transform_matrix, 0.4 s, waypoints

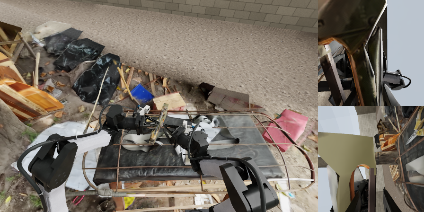R 363 -112 185, 67 74 -4, -10 4 -99, 29. L 345 -68 235, -9 -100 0, -6 1 100, 33. Camera -70 -59 830, 67 -3 -74, -2 -100 2
right matrix: 0.737 -0.102 0.669 0.363 -0.668 0.043 0.743 -0.112 -0.105 -0.994 -0.037 0.185; gripper: 0.029
left matrix: 0.994 -0.056 -0.093 0.345 -0.093 0.006 -0.996 -0.068 0.056 0.998 0.001 0.235; gripper: 0.033

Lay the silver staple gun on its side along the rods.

right matrix: 0.737 -0.099 0.669 0.369 -0.669 0.041 0.742 -0.104 -0.101 -0.994 -0.036 0.185; gripper: 0.030
left matrix: 0.993 -0.060 -0.100 0.343 -0.100 0.009 -0.995 -0.068 0.060 0.998 0.003 0.237; gripper: 0.000
